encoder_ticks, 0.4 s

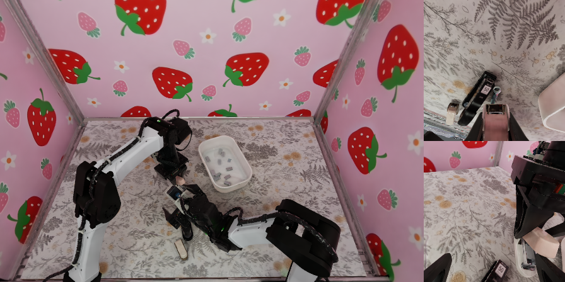R joints 59 97 37 40 13 -8, 262 60 127, 66 67 -33, 75 -64 19, 95. L joints -33 127 117 -84 8 -77, 337 64 120, -12 -10 -99, 71 -71 -1, 27. Camera -121 -59 885, 64 0 -77, -1 -100 0
2724,3146,2467,2504,2194,1962,95,1676,3488,3383,1096,2142,1170,27

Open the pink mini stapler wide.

2711,3261,2539,2621,2186,1945,95,1676,3488,3383,1096,2140,1170,17
